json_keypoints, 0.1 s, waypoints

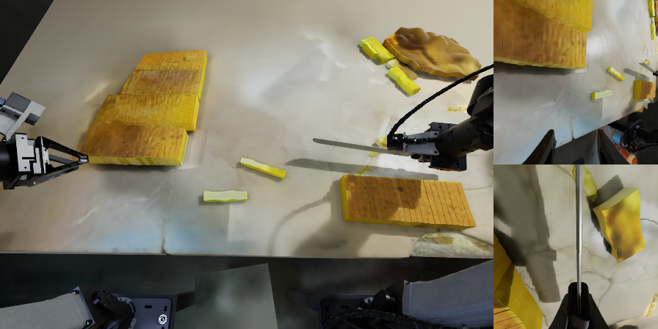R 337 -431 50, 22 -12 -97, 96 -17 24, 16. L 260 311 177, 38 -56 -74, 1 -79 61, 42. Camera 64 -7 557, 45 1 -89, 0 -100 -1
{"right": {"points": [310.2, -416.4, 166.0, 319.7, -428.2, 45.6, 354.1, -434.1, 54.3]}, "left": {"points": [214.9, 378.4, 265.0, 260.4, 286.4, 195.6, 260.0, 335.3, 157.9]}}

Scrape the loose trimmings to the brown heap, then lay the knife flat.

{"right": {"points": [313.8, -420.6, 153.3, 332.0, -434.2, 35.0, 351.0, -437.7, 40.0]}, "left": {"points": [213.0, 378.4, 264.1, 259.4, 286.2, 195.5, 259.0, 335.2, 157.4]}}
